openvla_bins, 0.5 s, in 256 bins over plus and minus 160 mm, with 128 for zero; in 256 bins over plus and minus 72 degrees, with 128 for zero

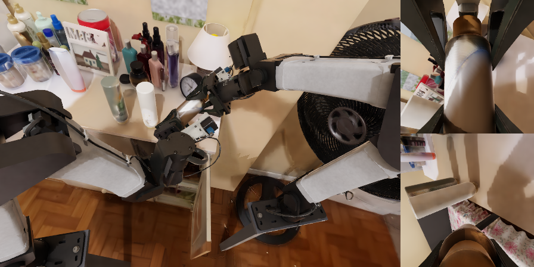R -15 -84 565, -84 26 48, 53 59 61, 50. L -59 -42 564, 4 -73 68, 52 60 61, 51. Camera 557, 9 -57 -82

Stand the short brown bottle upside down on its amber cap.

128 127 128 128 128 128 254 128 128 128 128 129 128 29
